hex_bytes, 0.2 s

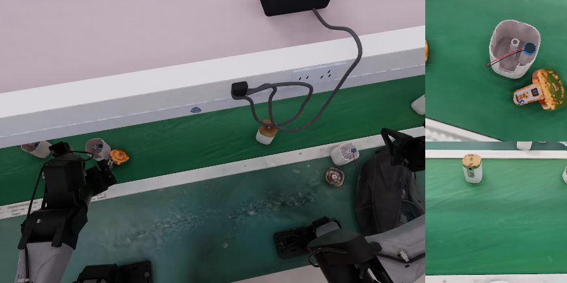R 412 496 216, -13 54 83, 99 -2 17, 92. L -331 664 160, -29 78 56, 89 1 46, 92. Camera 804, 0 93 35, 100 0 0

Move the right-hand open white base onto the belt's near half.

8008008008008008000007E787891487976C7A2000
